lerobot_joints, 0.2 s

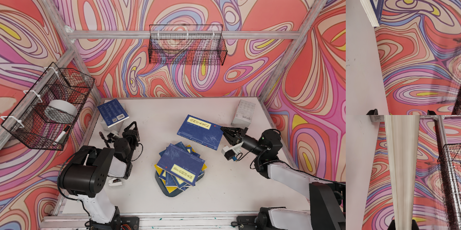R joints 2 78 26 48 -49 -92, 343 -167 210, 63 78 -5, 5 2 100, 10. L joints -8 104 24 77 -2 -90, 423 258 129, 99 -9 -7, 6 -1 100, 46. Camera -51 66 798, 64 -1 -77, -1 -100 0
{"right_j1.pos": 2.0, "right_j2.pos": 77.8, "right_j3.pos": 26.2, "right_j4.pos": 47.9, "right_j5.pos": -49.3, "right_j6.pos": -91.8, "right_grip.pos": 11, "left_j1.pos": -7.6, "left_j2.pos": 103.9, "left_j3.pos": 23.5, "left_j4.pos": 76.7, "left_j5.pos": -2.1, "left_j6.pos": -89.5, "left_grip.pos": 49}

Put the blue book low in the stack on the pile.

{"right_j1.pos": 6.4, "right_j2.pos": 80.4, "right_j3.pos": 24.9, "right_j4.pos": 53.6, "right_j5.pos": -55.2, "right_j6.pos": -92.5, "right_grip.pos": 1, "left_j1.pos": -9.5, "left_j2.pos": 107.9, "left_j3.pos": 27.1, "left_j4.pos": 78.0, "left_j5.pos": -13.7, "left_j6.pos": -91.1, "left_grip.pos": 50}
